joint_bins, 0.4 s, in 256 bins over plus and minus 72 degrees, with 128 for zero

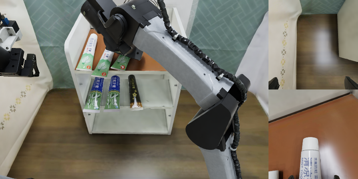R joints 51 117 139 -79 45 57, 377 2 342, 79 -14 -59, -28 -95 -15, 52. L joints 12 76 99 -83 5 11, 274 315 317, 50 2 -86, 0 -100 -2, 93. Camera -141 -17 660, 72 1 -70, 2 -100 0

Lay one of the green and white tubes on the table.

128 128 129 128 128 128 34 128 128 128 128 128 128 255
